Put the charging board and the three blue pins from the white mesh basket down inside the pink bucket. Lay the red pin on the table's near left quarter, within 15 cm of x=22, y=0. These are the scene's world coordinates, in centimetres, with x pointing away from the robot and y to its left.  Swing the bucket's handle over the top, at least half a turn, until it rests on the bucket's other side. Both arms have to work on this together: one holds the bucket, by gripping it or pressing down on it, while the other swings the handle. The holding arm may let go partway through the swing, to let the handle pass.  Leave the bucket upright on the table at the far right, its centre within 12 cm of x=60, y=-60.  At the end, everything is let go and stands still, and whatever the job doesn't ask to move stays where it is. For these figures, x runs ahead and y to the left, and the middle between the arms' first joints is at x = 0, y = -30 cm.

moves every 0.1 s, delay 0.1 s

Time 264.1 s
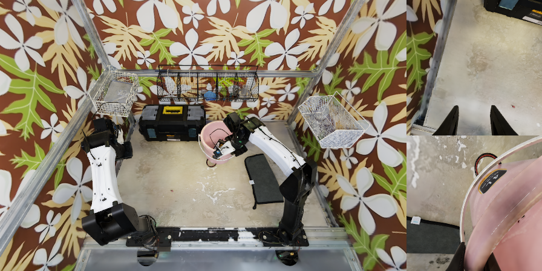C552 R538676366490597520456478587017 L414659346486591538596503528036

R540458496509503505490
R540464495509503505490
R539470496508502505490
R537474497508502504490
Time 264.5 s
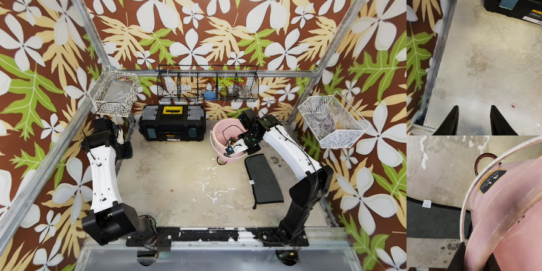C552 R552671364492597521462477590017 L414659346486591538596503528036

R538476503508502504490
R537476508509502504490
R534476511509502504490
R532479519509501504490
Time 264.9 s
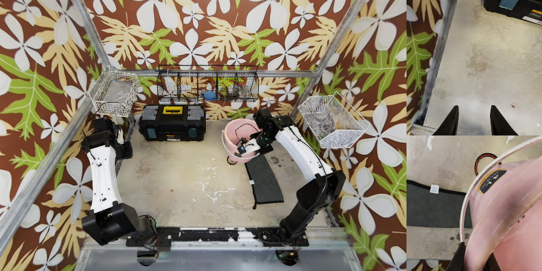C552 R567671364494598520468479592017 L414659346486591538596503528036

R528481525509501504490
R522482528509500504490
R519485537509500504490
R516488543509500504490
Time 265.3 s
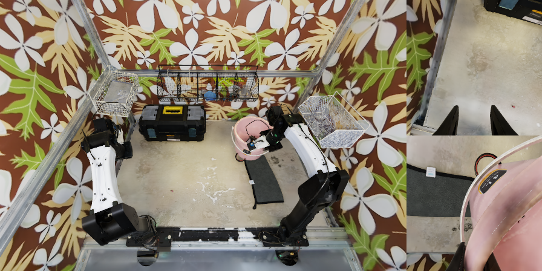C552 R578672369496598520473479594017 L414659346486591538596503528036

R514487543510501504490
R515488544510501503490
R516488545510501503490
R512485540510500503490
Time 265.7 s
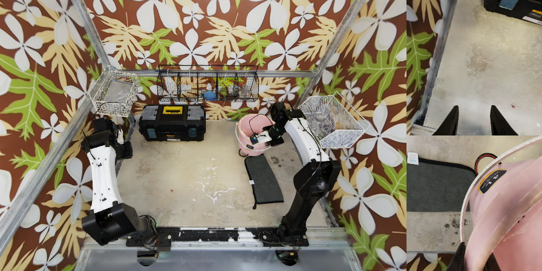C552 R584675379496598520477480595017 L414659346486591538596503528036

R511490535509501503490
R509494530508500503490
R505491525509500503490
R503492523508499503490
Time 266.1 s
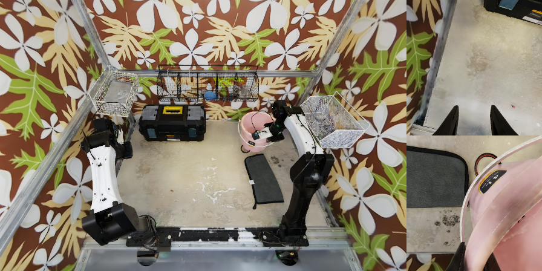C552 R589680387497598519479481596017 L414659346486591538596503528037

R501492520508499503490
R500494519508498503490
R499494517508498503490
R499494516508498503490
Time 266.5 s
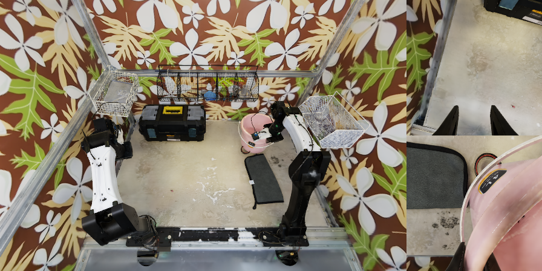C552 R590683389497598517480482596017 L414659346486591538596503528037

R499494513508499503490
R499495512507499503490
R499497510506499502490
R499498507504499502490
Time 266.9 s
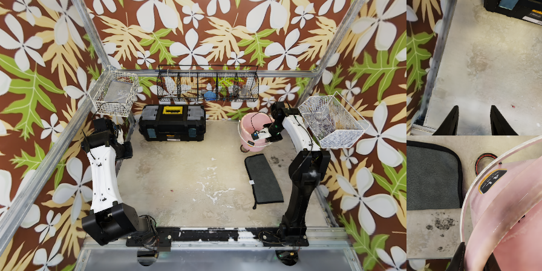C552 R590685391496598520480480596017 L414659346486591538596503528037

R499500505503499502490
R499501505503499502490
R499501505503499502490
R499501505502499502490
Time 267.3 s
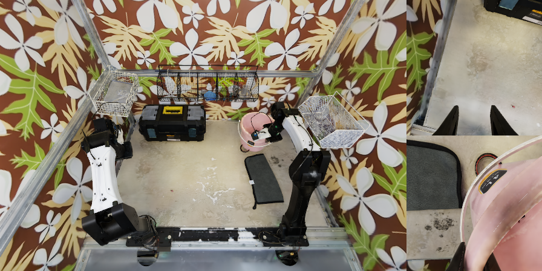C552 R590685391496598521480479596017 L414659346486591538596503528037

R499501506502499502490
R499501506502499502490
R499501506502499502490
R499501506502499502490
R499500506502499502490
R499501506502499502490
R499501506502499502522
R499500506502499502522
R499501505502499502519
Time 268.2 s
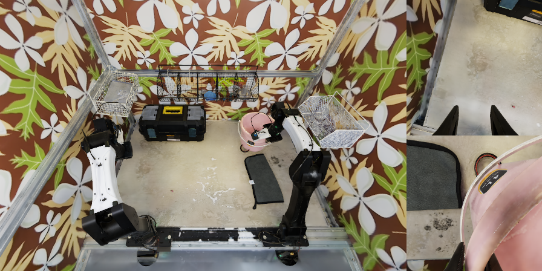C552 R590685392496598522480478595028 L414659346486591538596503528037

hold
hold
R500498499
R500498498
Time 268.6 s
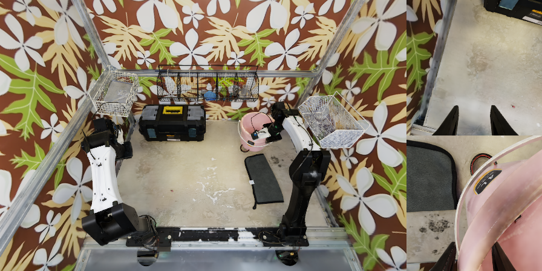C552 R589686393494597523479476595037 L414659346486591538596503528037

R500498498
R501487496
R502475493
R503465486
R503462478
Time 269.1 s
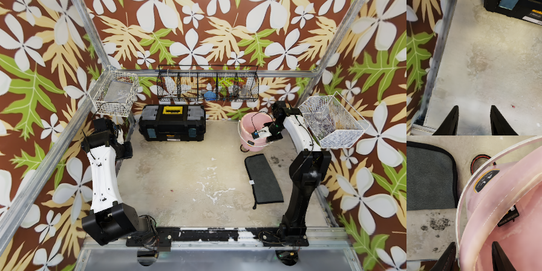C552 R590682392494597524479476595037 L414659346486591538596503528037

R502471464
R502470454
R501470453
R502473454
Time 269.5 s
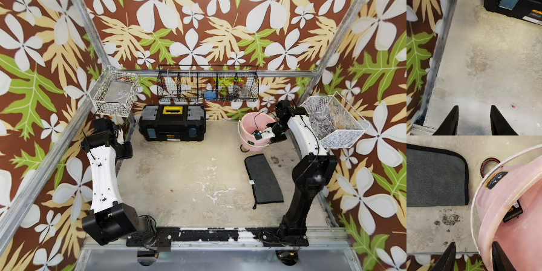C552 R590677384494598521479478595037 L414659346486591538596503528037

R502480457
R501486459
R501487472
R501487477
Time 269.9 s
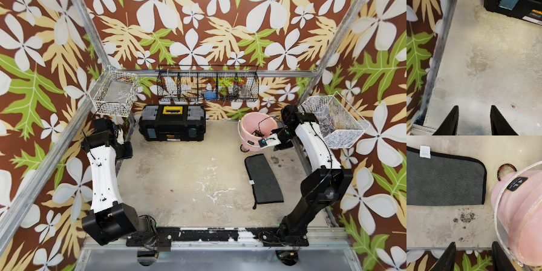C552 R591672370494598521479479595037 L414659346486591538596503528037

R501489479
R501491477
R500488480
R500488483
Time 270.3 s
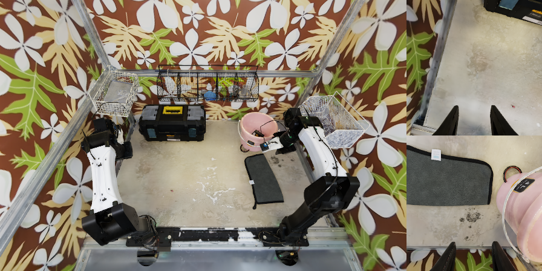C552 R591671364494598521479478595037 L414659346486591538596503528037

R500490484
R501492485
R501492485
R501492485
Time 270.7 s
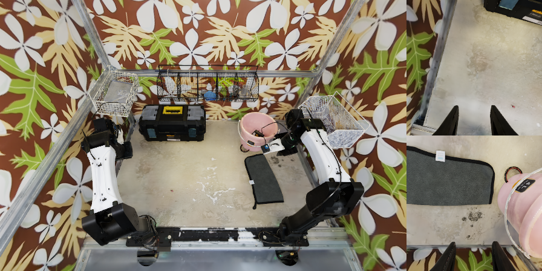C552 R591670362494597522479477595037 L414659346486591538596503528037

R500492486
R500493489
R500493492
R500494493
